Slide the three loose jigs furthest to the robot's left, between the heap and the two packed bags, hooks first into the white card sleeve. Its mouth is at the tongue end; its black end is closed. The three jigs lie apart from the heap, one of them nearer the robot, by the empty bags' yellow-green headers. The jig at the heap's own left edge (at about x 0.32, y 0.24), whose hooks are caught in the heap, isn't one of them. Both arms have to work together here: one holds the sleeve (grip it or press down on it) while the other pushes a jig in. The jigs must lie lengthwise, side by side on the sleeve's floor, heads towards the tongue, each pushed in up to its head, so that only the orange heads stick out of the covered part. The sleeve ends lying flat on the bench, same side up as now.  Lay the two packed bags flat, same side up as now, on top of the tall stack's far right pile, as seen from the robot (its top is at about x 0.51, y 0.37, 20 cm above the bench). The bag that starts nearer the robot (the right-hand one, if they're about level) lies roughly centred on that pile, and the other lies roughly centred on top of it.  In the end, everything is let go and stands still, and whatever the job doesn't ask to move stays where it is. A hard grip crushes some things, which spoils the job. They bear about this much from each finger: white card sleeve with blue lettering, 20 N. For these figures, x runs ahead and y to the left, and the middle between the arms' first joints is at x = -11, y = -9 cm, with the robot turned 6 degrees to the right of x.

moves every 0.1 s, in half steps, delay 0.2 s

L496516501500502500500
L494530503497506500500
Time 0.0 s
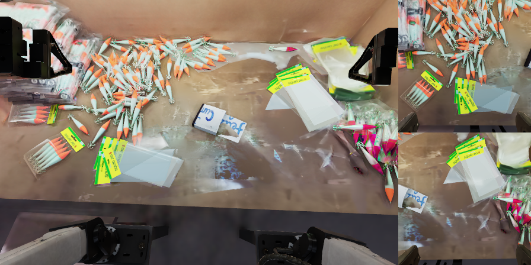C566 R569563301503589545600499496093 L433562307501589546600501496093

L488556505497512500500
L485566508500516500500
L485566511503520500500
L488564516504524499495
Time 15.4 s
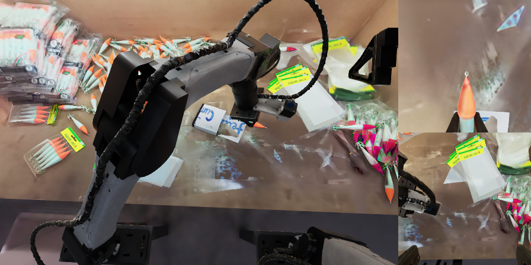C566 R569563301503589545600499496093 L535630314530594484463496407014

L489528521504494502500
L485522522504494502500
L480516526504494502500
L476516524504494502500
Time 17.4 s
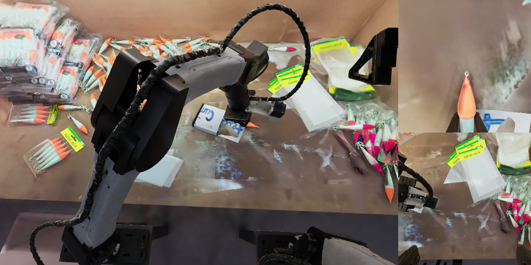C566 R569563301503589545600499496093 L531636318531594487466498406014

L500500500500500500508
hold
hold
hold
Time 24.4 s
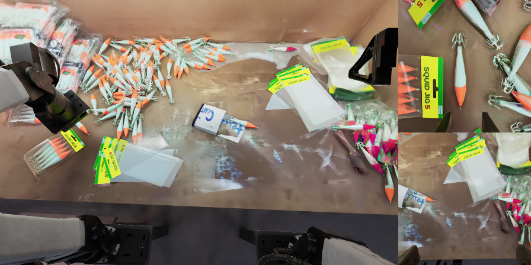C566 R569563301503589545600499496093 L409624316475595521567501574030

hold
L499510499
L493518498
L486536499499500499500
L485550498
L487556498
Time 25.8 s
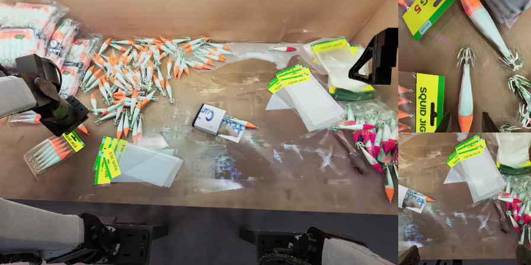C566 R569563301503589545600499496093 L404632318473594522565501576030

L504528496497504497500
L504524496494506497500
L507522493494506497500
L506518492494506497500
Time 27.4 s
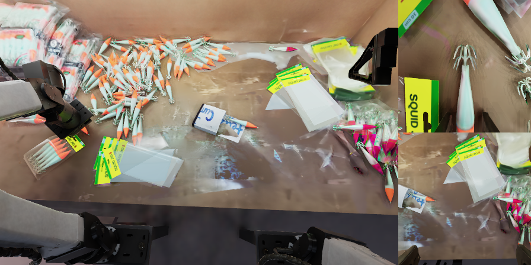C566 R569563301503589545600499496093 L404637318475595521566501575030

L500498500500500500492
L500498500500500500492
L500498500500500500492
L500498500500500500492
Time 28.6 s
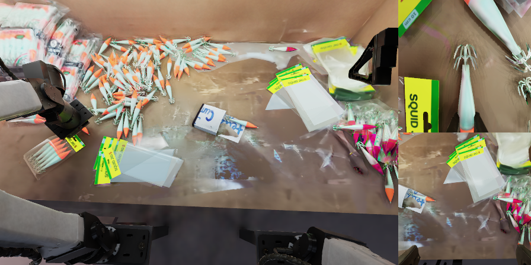C566 R569563301503589545600499496093 L404637318475595521566501575014

hold
L500490500
L500482500
L506458500
L510434499
L536406497
L558390501504498502500
L579406495
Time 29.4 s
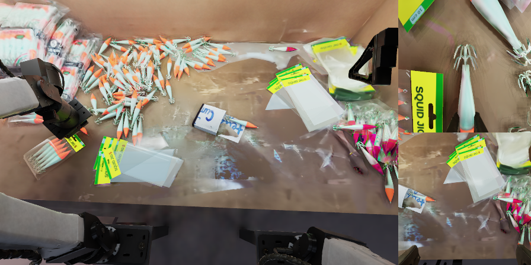C566 R569563301503589545600499496093 L405634316476595519566502575014

L584430485500492503500
L576450474497488503500
L573464474497486503500
L573470479500486506500
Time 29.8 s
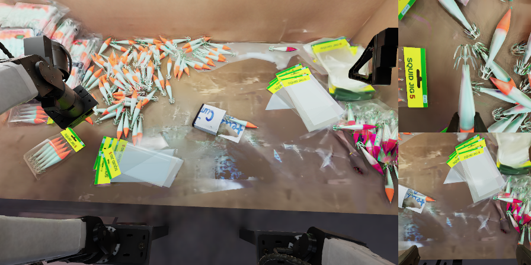C566 R569563301503589545600499496093 L418621317477595522569500572014

L577472484503486506500
L550476490505486506500
L549476491505484506500
L553476490507484505500
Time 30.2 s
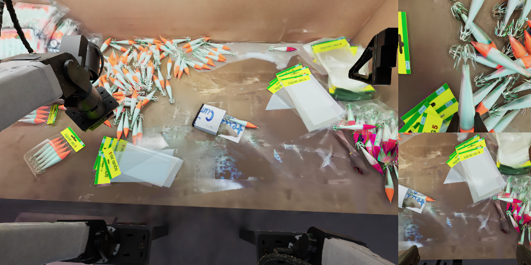C566 R569563301503589545600499496093 L432620314477596519569502572014

L571476489505486506500
L554476494507488505500
L551478494507486505500
L554482491505486506500
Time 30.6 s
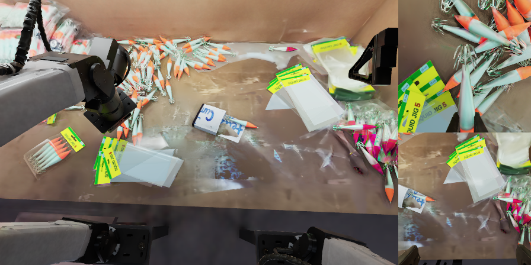C566 R569563301503589545600499496093 L443619313477595519568502573014

L571484489504488507500
L554488494503490506500
L550490492503486506500
L551490488501484507500
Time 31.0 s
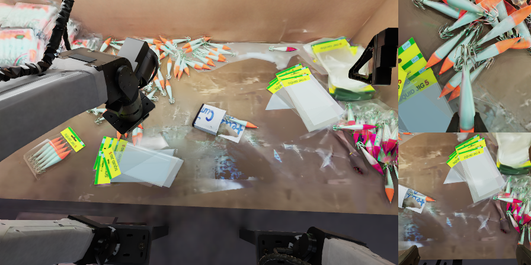C566 R569563301503589545600499496093 L455618312477595521568500574014

L570488488501488507500
L553488490501490507500
L549490488504488507500
L550490487502486509500
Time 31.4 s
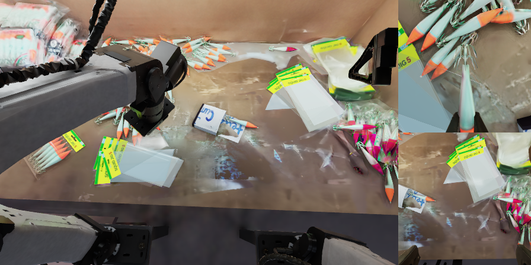C566 R569563301503589545600499496093 L466618311477595520566500575014

L569490486502488509500
L553490490501490507500
L549490488501490507500
L549490485502488509500
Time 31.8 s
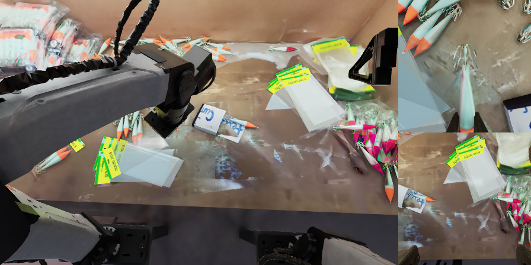C566 R569563301503589545600499496093 L477618309476595520565500576014

L569490483502490509500
L552492483502494509500
L547492484500494508500
L547490484500494508500
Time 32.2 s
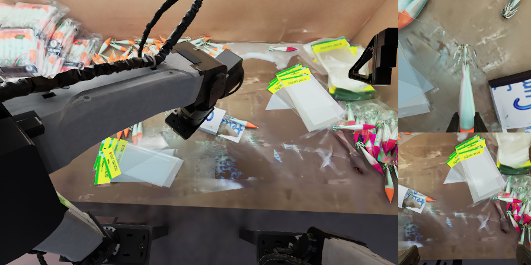C566 R569563301503589545600499496093 L489618308476595521564499577014

L566490486500496508500
L550494481500498508500
L548500478500498508500
L549502480498496510500
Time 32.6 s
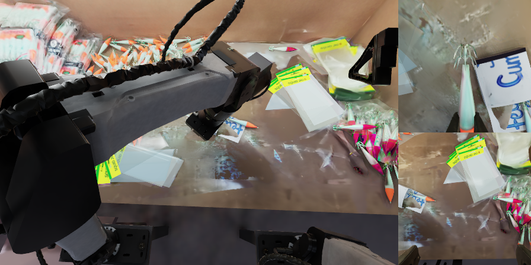C566 R569563301503589545600499496093 L500618308477595521564498577014

L566504483500496508500
L549504482500496508500
L538508476498494510500
L529508479498490510500
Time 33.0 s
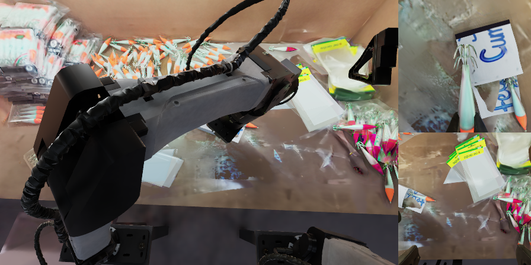C566 R569563301503589545600499496093 L511619307477595522565498576014

L532510484498488510500
L528512483498488510500
L521510478498490510500
L512504478498492510500
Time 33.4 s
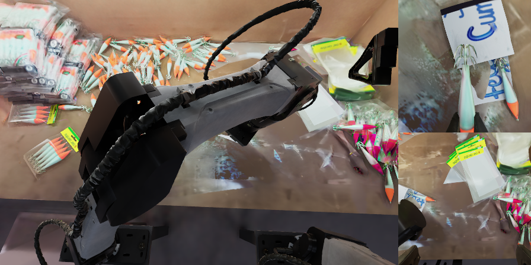C566 R569563301503589545600499496093 L519621306476595522563498578014

L508502482497492508500
L504502483497494508500
L504504483497494508500
L505506482495494510500
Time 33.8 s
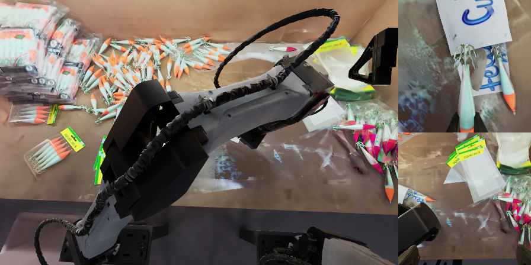C566 R569563301503589545600499496093 L524622305475594522561498579014

L508506482497496508500
L502504482497496508500
L494502481495496510500
L492498483497496508500
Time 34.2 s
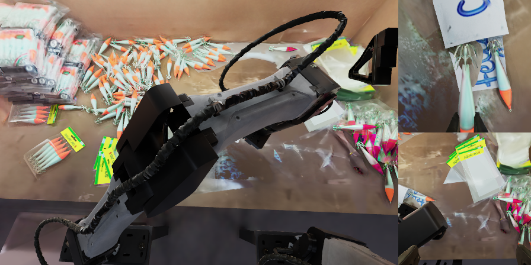C566 R569563301503589545600499496093 L526623305475594521560498580014

L491498484497498508500
L489500485497498508500
L489500485497498508500
L491500487497498508500
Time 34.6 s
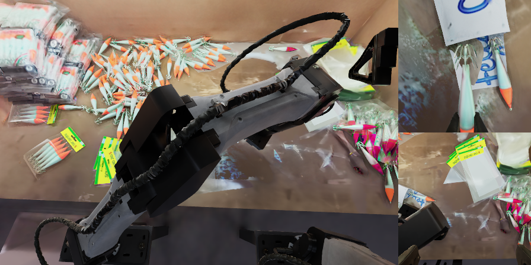C566 R569563301503589545600499496093 L527623304474594521559498581014

L495500491498498507500
L496500496
hold
hold
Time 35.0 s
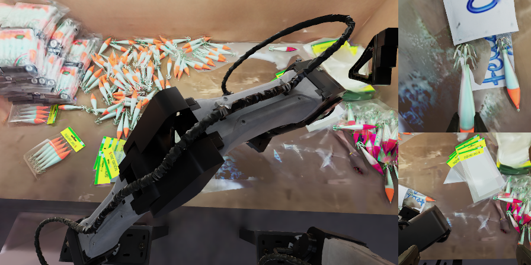C566 R569563301503589545600499496093 L526623303471594519558501581014

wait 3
L510510499
L519520497
L520538495
L517548495
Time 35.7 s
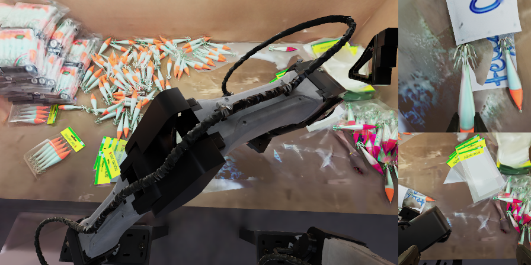C566 R569563301503589545600499496093 L526624302470594519558502581014

L513548499
L510538502
L504534504
L503530506
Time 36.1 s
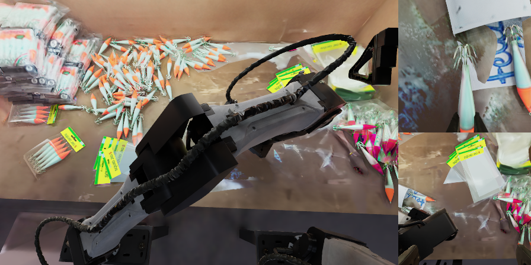C566 R569563301503589545600499496093 L528630301469593518558503581014

L498530504
L501522507
L497518508
L494512511
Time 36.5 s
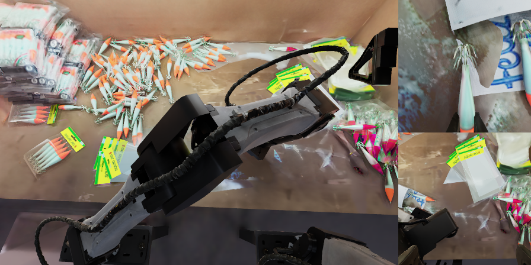C566 R569563301503589545600499496093 L527633301469593518558503581014

L488510511
L492504512
L495500515503500494500
L501494516505500493500
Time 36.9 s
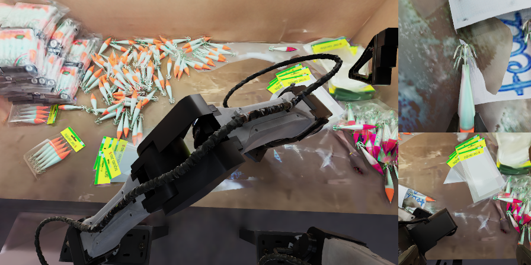C566 R569563301503589545600499496093 L526637300468593518558504581014

L499494514505500493500
L499494514505500493500
L501494516503500494500
L501494516503500494500
